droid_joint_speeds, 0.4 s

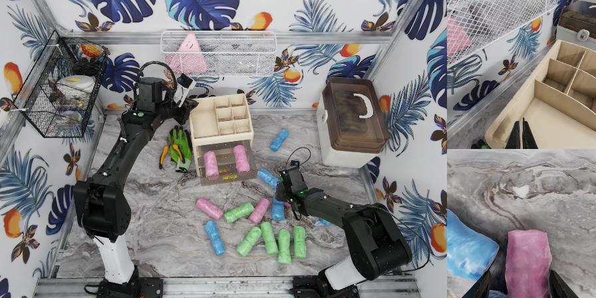R joints 20 91 40 -7 17 24, 341 -233 29, 55 -10 -83, -16 -99 2, 59. L joints -12 111 106 -23 31 19, 532 113 296, 63 -64 -44, -73 -68 -4, 5. Camera -86 26 944, 56 -1 -83, -1 -100 1

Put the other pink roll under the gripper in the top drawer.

[0.00, 0.06, -0.02, 0.07, 0.00, 0.00, 0.36, 0.00, -0.01, -0.03, 0.03, 0.00, -0.02, 0.94]
